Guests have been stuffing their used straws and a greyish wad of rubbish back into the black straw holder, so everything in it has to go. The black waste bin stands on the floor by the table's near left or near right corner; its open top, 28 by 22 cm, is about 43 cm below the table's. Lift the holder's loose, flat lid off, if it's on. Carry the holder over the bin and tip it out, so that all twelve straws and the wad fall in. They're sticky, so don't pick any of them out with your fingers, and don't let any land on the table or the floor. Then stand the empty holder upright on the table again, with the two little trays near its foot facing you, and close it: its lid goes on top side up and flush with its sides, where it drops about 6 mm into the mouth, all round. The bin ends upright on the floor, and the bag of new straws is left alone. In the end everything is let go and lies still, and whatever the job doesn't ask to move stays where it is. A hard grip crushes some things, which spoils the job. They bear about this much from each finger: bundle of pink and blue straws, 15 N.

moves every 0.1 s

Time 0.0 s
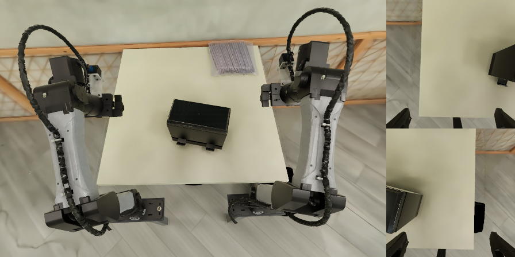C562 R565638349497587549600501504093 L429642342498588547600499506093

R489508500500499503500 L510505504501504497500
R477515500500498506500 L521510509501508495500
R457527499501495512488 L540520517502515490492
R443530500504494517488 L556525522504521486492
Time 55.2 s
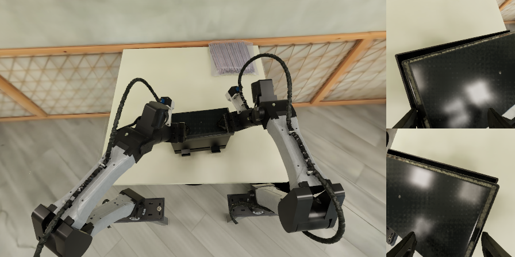C562 R527668344444578529580541545075 L485669338540575553592466479078

R474487485498490511500 L535463501511518482500
R474487485498491511500 L535462502510519483500
R474487485498492512500 L535464502510520483500
R475486484499493512500 L534465502509520484500
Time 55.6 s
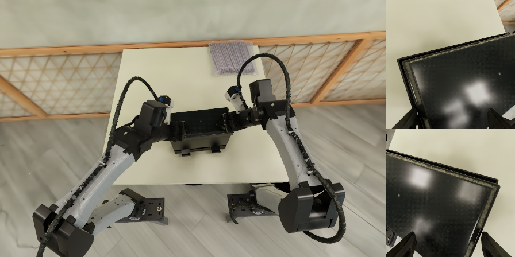C562 R527668344445579529581540544075 L484669340541574553591465478078

R475485486500493511500 L533473499507521484500
R474484487500492511500 L532481497505520484500
R474484488501492510500 L531482496505520484500
R473483490502492511500 L530484495505520485500
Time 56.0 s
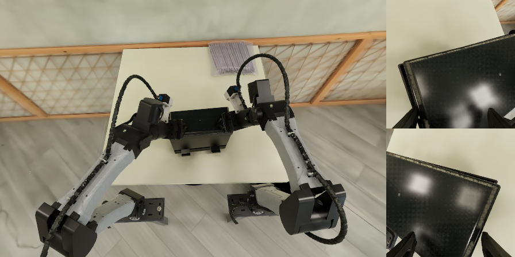C562 R526668344447579531582538542075 L483670342544573552590464476078

R470481490503491511500 L527485489503519486500
R468479490504490512500 L523486483501518487500
R465475492504487514500 L518488484501514489500
R463472493505485515500 L514489486501510491500
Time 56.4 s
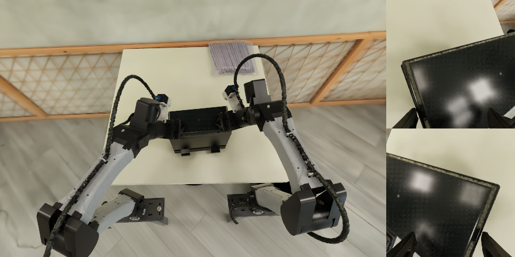C562 R525668345449580532583536542075 L482671342545573551589463475078

R463472491503483517500 L517488486501509491500
R463470491502482520500 L520487486501509492500
R465471491502481521500 L523484489502508492500
R466472491503481521500 L525481492503507492500
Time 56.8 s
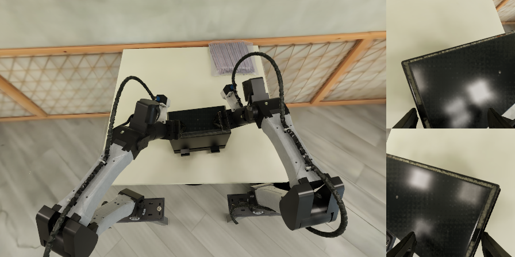C562 R524669347448580530582537543075 L482671342543573553590464476078

R468473486503482522500 L526479492503508492500
R469475481503483521500 L526476492504510491500
R471476479502486520500 L527477489503511490500
R474478477501488518500 L527478486503513489500
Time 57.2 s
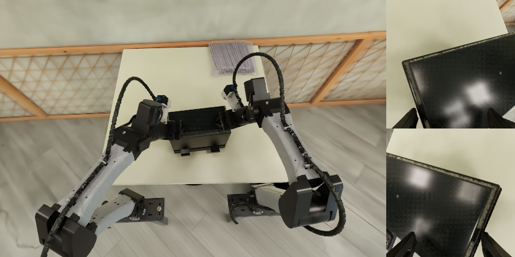C562 R524670347446579529581539544075 L482671342541574554591466478078

R474477478501488517500 L527478487503513489500
R471473484502487518500 L529473492505513488500
R469470490503485519500 L530469498507514486500
R469470490503486519500 L530469498507514486500
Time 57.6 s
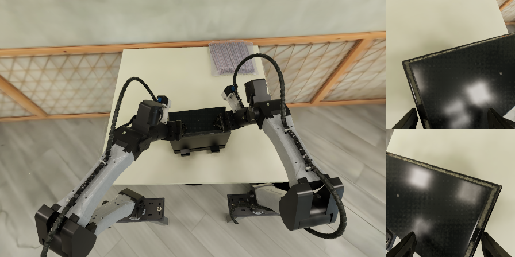C562 R524670346446579529581539545075 L482671341541574553591466478078

R469470490503486519500 L530469498507514486500
R469469489503486519500 L531469498506514486500
R469469489503486519500 L531469498506514486500
R469469489503486519500 L530469497507514486500
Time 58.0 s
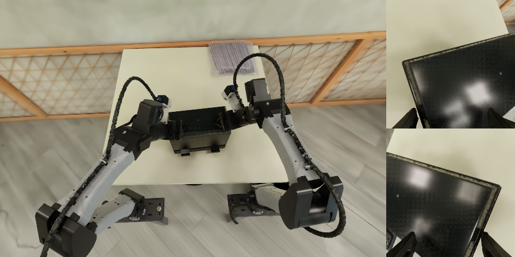C562 R524670346446579529581539544075 L482671342541574553591466478078

R468469488503486519500 L530469497507514486500
R468469488503486519500 L530469496507514486500
R468469488503486519500 L530469496507514486500
R484476493502491511500 L512479495503509492500
R500482498500495504500 L494488493499503497500
R505483499500496504500 L490488494500503497500
